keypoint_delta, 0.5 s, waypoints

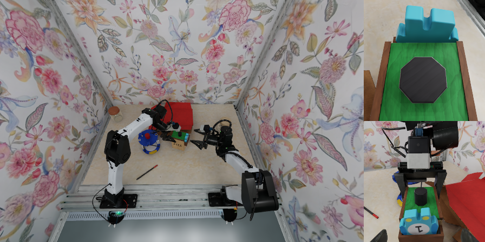R 73 668 422, -93 12 34, 34 -1 94, 75. L -37 730 455, 74 63 -24, -31 1 -95, 66. Camera 881, 0 78 63, 100 0 0

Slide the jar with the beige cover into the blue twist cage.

R524490489498500486495502496 L500500500504500510497500489
